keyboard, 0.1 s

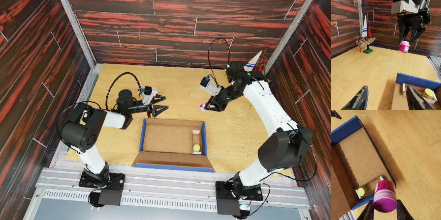R 200 660 459, -48 86 15, 52 14 84, 32. L 4 684 489, 98 1 20, 20 -8 -98, 54. Camera 883, 1 84 55, 100 -1 0

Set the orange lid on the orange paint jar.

R> a3 f8 s5 k1 l2 x13 L> a8 f1 w1 k1 q2 j1
